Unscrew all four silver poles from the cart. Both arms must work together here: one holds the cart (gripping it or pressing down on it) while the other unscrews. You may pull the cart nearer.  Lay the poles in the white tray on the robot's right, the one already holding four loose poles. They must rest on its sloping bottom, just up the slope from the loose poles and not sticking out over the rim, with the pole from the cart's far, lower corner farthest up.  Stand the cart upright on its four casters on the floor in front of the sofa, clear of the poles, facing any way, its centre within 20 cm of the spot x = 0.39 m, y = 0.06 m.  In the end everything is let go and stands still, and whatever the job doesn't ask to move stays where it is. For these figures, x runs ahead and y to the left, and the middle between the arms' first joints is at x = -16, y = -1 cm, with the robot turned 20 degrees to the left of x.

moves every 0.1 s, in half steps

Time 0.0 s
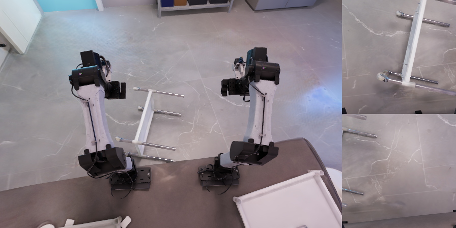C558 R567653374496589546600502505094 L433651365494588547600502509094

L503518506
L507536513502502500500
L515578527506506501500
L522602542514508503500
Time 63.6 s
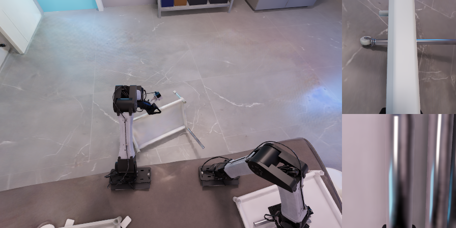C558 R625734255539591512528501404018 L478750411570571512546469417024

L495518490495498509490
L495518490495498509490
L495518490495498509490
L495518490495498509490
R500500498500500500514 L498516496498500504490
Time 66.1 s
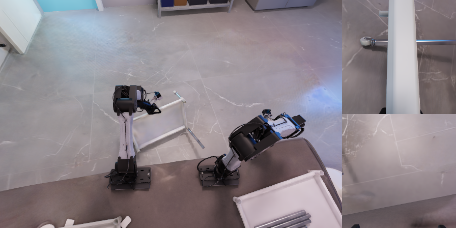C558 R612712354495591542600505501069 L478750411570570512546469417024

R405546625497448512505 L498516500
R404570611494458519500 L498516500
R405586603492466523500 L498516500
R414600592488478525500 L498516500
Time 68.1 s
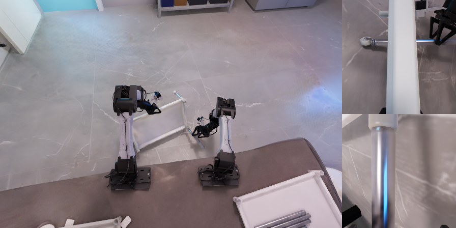C558 R543801387433572483571569513073 L478750411570570512546469417024

R496500498494504501500 L498516500
R496500496494502501500 L498516500
R495500494 L498516500
R495500494 L498516500
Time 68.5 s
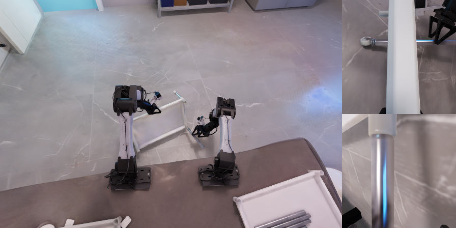C558 R543801388433572484571569512073 L478750411570570512546469417024

R495500490494500501500 L498516500
R495500488494500501500 L498516500
R497500490 L498516500
R497500492 L498516500
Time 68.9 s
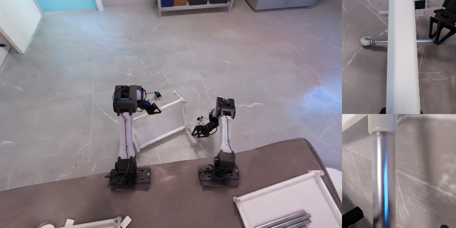C558 R542801387432572483571570511073 L478750411570570512546469417024

R500500496 L498516500
L498516500
L498516500
L498516500
L498516500
R480504496 L500516500
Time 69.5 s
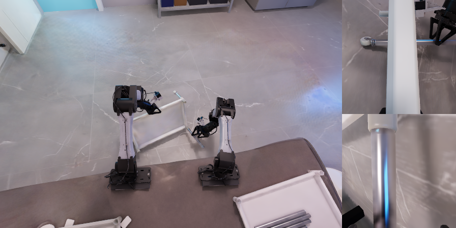C558 R542801387432571482571570510073 L478750411570570512546469417024

R459508494 L498516500
R463508493 L498516500
R478504502 L498516500
R497502512506502499460 L498516500
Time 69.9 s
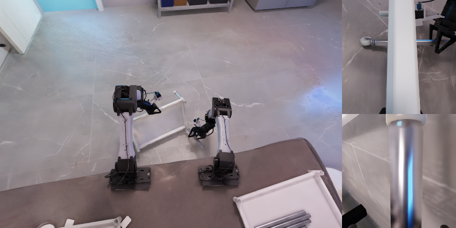C558 R536802384433571479571570510064 L478750411570570512546469417024

R505500514506504499460 L498516500
R507500511506504499460 L498516500
R507500511506504499466 L498516500
R507498509504502500476 L498516500
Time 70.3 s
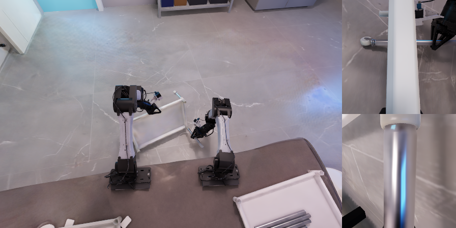C558 R536803384433571480571570510018 L478750411570570512546469417024

R503496510504502502483 L498516500
R503496510504500500483 L498516500
R503496510504500500483 L498516500
R505496510507498491490 L498516500
R505496510511494485490 L498516500
R507498509521488462490 L498516500
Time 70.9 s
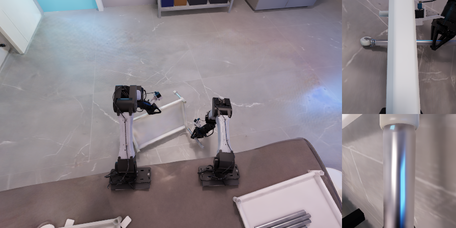C558 R536803384434573483572568511017 L478750411570570512546469417024

R511498511529478443490 L498516500
R516498517539472420490 L498516502
R516498521544468412490 L496516504
R516496523547466405490 L496516504
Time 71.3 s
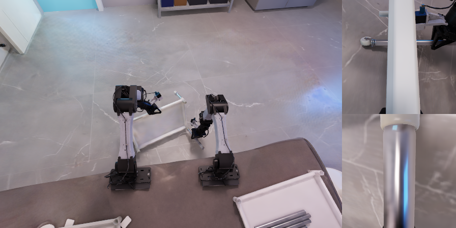C558 R540804385467594491589534531017 L479750411570570512545469417024

R516492523549466405490 L496516504
R514490523549466405490 L496516504
R514486523549464405490 L496516504
R512482521549464403490 L496516504
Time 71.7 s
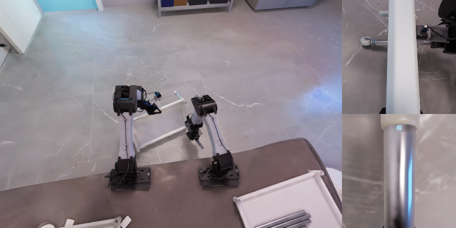C558 R543804386515598511586482548017 L479750410570570511545468417024

R510480519551464403490 L496516504
R508482519550466411490 L495516507
R506482518548468417490 L497516506
R501482516538474436490 L497516506
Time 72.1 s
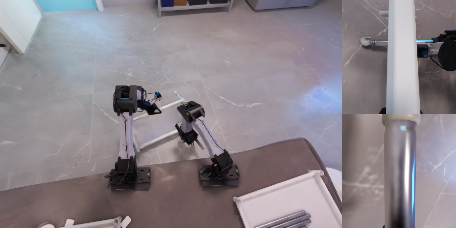C558 R546801387550579536559438552017 L479750410570570511545468416024

R498482516531478449490 L497516506
R495484513521484468524 L497516506
R493488511514488479524 L495516507
R493488509511492487519 L497516506
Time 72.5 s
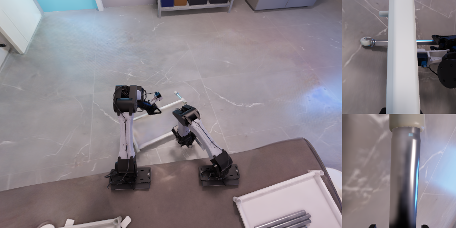C558 R545801388556570544548429551040 L479750410570570511545468416024

R501488508509496487500 L497516506
R505490508509498487500 L497516506
R505490508509498487500 L495516507
R504492504507498487500 L495516507
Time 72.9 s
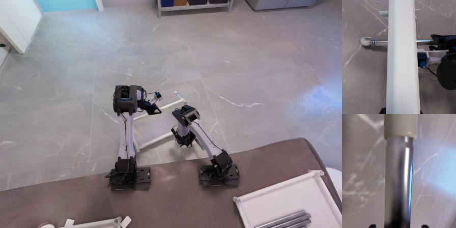C558 R545800389557567547546427550040 L479750410570570511545468416024

R504494500505498489500 L497516506
R504496500503500494500 L495516507
R504496502 L497516506
L495516507
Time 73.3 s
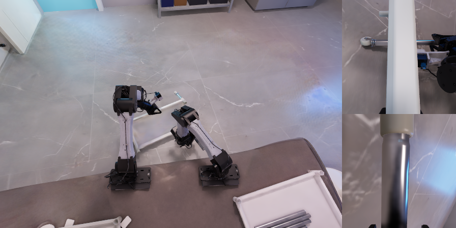C558 R545799389559564548543424549040 L479750410570570511545468416024

L495516507
L497516506
L497516506
L495516507
L495516507
L497516506
L497516506
L495516507
R500504498 L495516507
R500508498502502502500 L497516506
R500508498502502502476 L497516506
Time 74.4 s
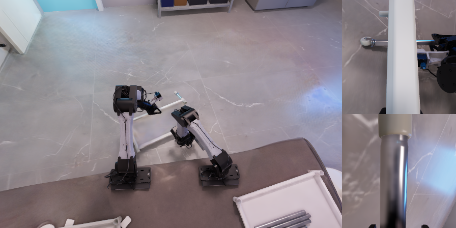C558 R545799390559564549543424548034 L479750410570570511545468416024

R500508496502502502476 L495516507
R501506494502502502487 L497516506
R504502496 L495516507
R504502496 L495516507
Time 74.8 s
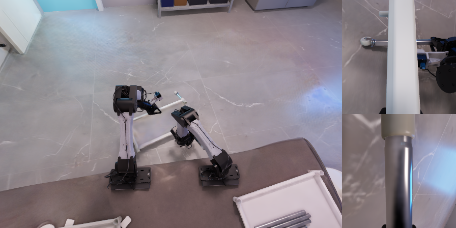C558 R545800390559564548544424548019 L479750410570570511545468416024

R504502496 L495516507
R510498483498506496507 L497516506
R517492468495510492500 L497516506
R527484449495510492500 L495516507
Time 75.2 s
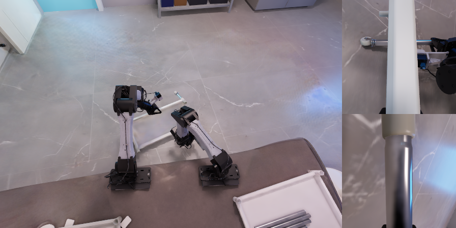C558 R545800389559565548545424546019 L479750410570570511545468416024

R540478432493508493500 L495516507
R543474426493506493500 L497516506
R538472434495504492500 L495516507
R510478475500500498490 L495516507
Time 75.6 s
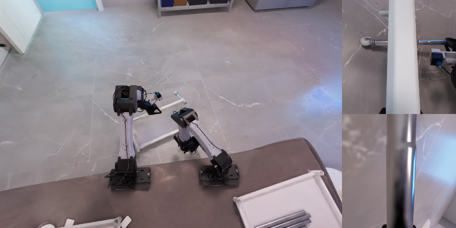C558 R554798375565564542543424550019 L479750410570570511545468416024

R487480509506498503490 L495516507
R478480526509498505490 L495516507
R478480526509498505490 L495516507
R480480526506498503490 L495516507
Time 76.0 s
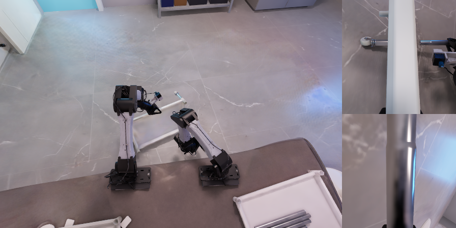C558 R554798374564564542543424549018 L479750410570570511545468416024

R480480524506498503490 L495516507
R484484520504498504490 L495516507
R491490509 L495516507
L495516507
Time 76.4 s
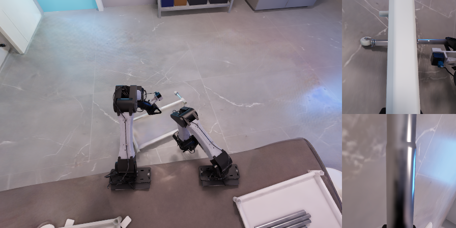C558 R551796378563564545545424546018 L479750410570570511545468416024

L495516507
R504502496 L495516507
R504502496 L495516507
L495516507
L495516507
L495516507
